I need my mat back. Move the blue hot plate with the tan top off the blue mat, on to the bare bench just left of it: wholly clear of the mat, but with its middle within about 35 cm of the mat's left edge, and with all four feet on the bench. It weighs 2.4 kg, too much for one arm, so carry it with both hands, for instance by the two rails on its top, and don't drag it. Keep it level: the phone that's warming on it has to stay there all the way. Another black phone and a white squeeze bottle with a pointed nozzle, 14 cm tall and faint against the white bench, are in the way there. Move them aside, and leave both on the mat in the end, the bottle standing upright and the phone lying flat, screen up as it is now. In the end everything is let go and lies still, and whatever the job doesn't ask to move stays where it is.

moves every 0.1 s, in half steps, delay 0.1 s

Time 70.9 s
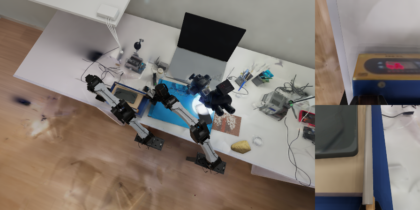C573 R481775350424561525537508592009 L411778343498600497539504592022

R488550508514510497492 L490536527512510504490
R488544508511512496492 L490534527509510503490
R488538508511512494492 L493532528509512503490
R488536508511512494528 L493532528509512503522
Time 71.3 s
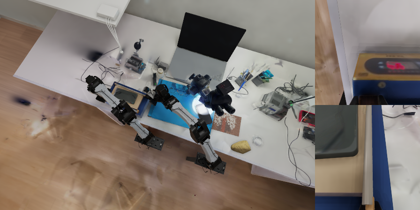C573 R481776350423559525536508593009 L411778342497600498538503592022

R488536508511512494528 L491530528508512504522
R490540508510514492521 L491528530508514504519
R516588499494520475500 L506524517503518497500
R546648506476526460500 L513526502497518491500
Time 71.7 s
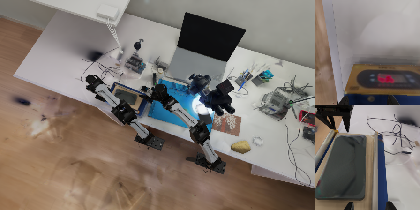C573 R470758349411537528528496596035 L408779347490599504537499593043

R563678519469530451500 L516524492494516489500
R575656517469532453500 L516498490493514492500
R582620510473530458500 L516472490496510495500
R587580502477526463500 L514448491497506499500
